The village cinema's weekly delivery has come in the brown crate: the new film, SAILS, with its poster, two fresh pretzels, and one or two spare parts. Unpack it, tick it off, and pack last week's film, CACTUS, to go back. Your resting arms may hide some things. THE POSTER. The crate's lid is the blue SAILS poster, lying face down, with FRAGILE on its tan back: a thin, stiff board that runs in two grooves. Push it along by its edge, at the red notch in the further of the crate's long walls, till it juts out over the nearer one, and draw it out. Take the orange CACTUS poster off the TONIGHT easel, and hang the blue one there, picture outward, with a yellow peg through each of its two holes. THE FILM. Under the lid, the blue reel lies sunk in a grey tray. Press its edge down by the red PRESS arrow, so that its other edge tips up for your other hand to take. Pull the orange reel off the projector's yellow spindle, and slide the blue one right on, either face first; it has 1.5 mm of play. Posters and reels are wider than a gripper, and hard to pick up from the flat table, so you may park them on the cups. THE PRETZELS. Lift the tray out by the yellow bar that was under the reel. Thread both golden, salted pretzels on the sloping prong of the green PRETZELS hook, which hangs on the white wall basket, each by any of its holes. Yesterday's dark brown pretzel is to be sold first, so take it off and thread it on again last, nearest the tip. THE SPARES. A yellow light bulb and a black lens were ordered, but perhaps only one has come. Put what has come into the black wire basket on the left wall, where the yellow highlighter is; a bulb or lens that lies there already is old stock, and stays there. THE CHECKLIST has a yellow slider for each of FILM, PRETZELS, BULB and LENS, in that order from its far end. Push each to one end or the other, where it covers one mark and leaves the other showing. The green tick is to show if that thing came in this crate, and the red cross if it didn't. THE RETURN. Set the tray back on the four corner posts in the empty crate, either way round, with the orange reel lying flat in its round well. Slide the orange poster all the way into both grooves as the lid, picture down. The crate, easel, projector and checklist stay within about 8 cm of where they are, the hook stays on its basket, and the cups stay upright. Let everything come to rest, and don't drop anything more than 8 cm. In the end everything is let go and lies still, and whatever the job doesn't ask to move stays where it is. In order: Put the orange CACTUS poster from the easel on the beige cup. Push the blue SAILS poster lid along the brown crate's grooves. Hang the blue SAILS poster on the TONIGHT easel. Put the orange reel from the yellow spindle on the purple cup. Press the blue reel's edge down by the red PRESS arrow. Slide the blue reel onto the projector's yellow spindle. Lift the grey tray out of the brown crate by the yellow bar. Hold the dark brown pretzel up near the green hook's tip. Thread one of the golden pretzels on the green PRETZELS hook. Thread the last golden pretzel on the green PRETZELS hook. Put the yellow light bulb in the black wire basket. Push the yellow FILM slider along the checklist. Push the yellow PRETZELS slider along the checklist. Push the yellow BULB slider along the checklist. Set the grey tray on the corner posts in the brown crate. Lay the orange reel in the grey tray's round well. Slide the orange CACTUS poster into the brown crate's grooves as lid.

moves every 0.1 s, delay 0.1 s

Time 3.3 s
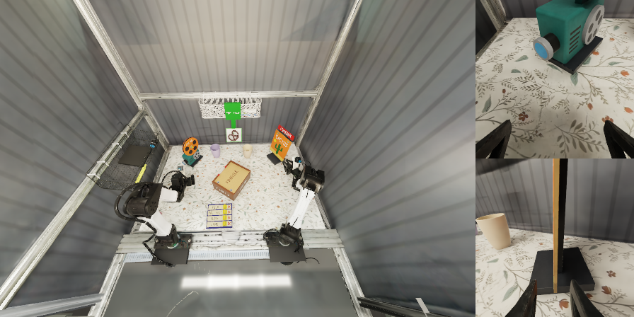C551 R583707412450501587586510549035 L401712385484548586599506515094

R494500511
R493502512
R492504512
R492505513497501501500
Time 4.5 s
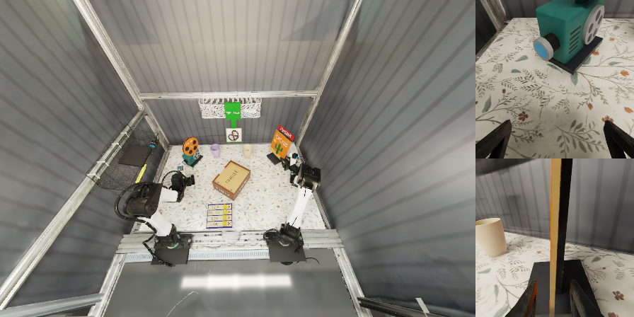C551 R579705420450499586586508550035 L401712385484548586599506515094

R498507503497502501500
R498507503497501501500
R498506502497501501500
R498506503497501501500
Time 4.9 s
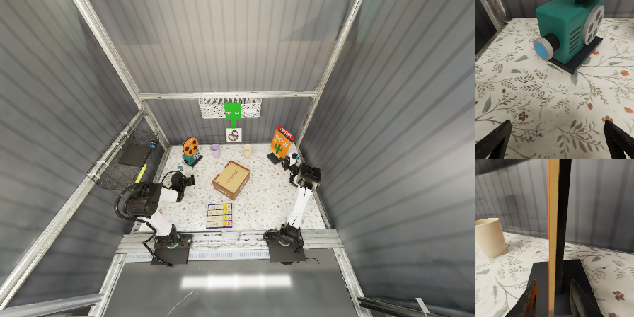C551 R580706420450499587586509550035 L401712385484548586599506515094

R498504502
R498503502
hold
hold
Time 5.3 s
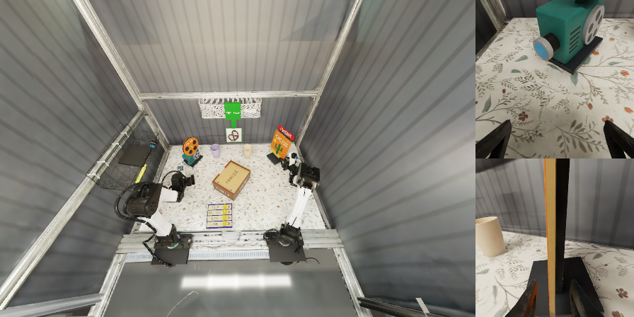C551 R579707421451501587587511549035 L401712385484548586599506515094

hold
hold
hold
R500499500501500500466
R500499500501500500466
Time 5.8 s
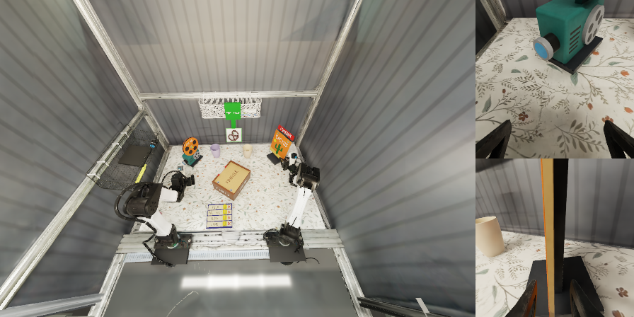C551 R579707421451501587587511549014 L401712385484548586599506515094

R500499499500500500487
R502499500
R502499500
hold
R500497499
R499494498501501500498
R496492497
R494490495
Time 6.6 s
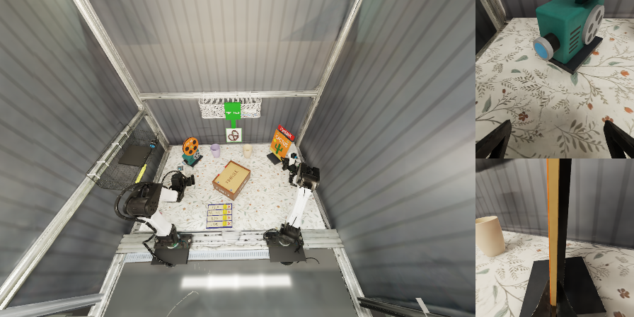C551 R579707421451501587587510549004 L401712385484548586599506515094

R491489493
R488487492
R488484492503501498498
R487482492505501496498
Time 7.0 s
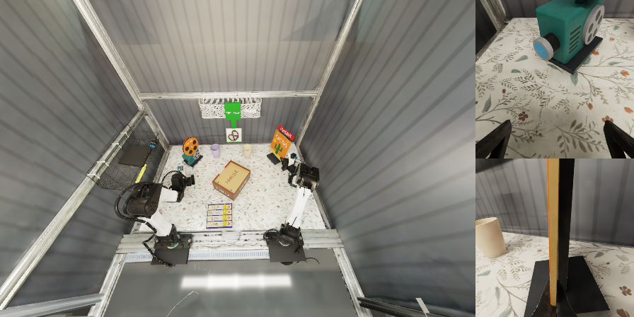C551 R577707420453501588588513546004 L401712385484548586599506515094

R478482487505499494498
R468482481505497493498
R470483479510495485498
R473484480515492478498
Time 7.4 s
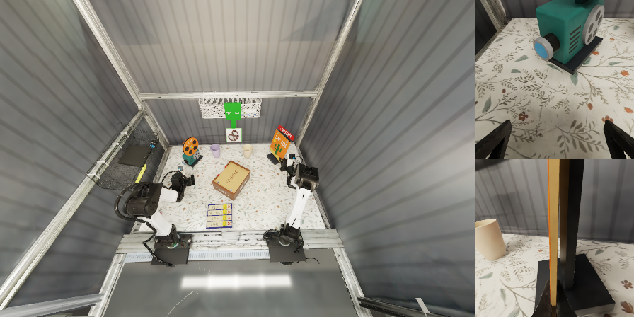C551 R574705417458503591590512541004 L401712385484548586599506515094

R480486481519490471498
R484488480519490469498
R491481486521492469498
R496477488522494470498
